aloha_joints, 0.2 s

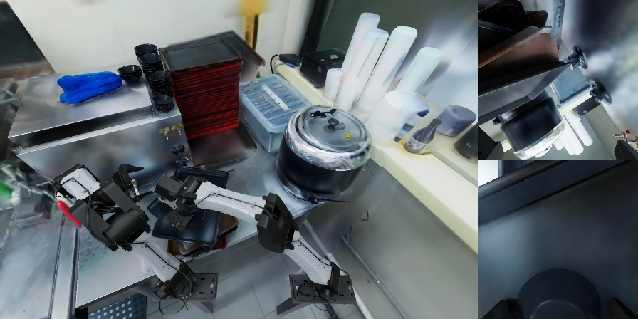R joints 67 136 127 -63 3 5, 215 259 104, 16 26 -95, 88 -48 1, 78. L joints 55 108 87 -82 60 -39, 304 406 194, 64 -59 -49, 76 40 52, 90. Camera -122 64 829, 65 -1 -76, 1 -100 2
[0.954, 1.893, 1.524, -1.423, 1.047, -0.687, 0.95, 1.172, 2.369, 2.209, -1.103, 0.049, 0.086, 0.82]

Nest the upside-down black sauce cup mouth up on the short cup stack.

[0.954, 1.893, 1.524, -1.425, 1.049, -0.687, 0.95, 1.170, 2.367, 2.184, -1.085, 0.046, 0.104, 0.80]
